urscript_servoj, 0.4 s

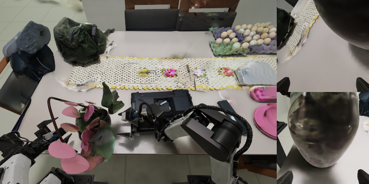R joints 45 118 44 59 -43 -14, 242 97 85, 1 98 -19, 100 0 6, 93. L joints 52 56 18 -26 58 103, 221 360 96, 81 -34 -47, -58 -54 -61, 94. Camera 3 3 719, 56 1 -83, 1 -100 -1
servoj([0.7871, 2.0659, 0.7683, 1.0336, -0.7536, -0.2490]) # right
rq_move(3) # right
servoj([0.9050, 0.9706, 0.3210, -0.4506, 1.0158, 1.7929]) # left
rq_move(0) # left

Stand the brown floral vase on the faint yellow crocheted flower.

servoj([0.7932, 2.0779, 0.7796, 1.0489, -0.7421, -0.2451]) # right
rq_move(1) # right
servoj([0.9147, 0.9795, 0.3216, -0.4682, 1.0503, 1.8191]) # left
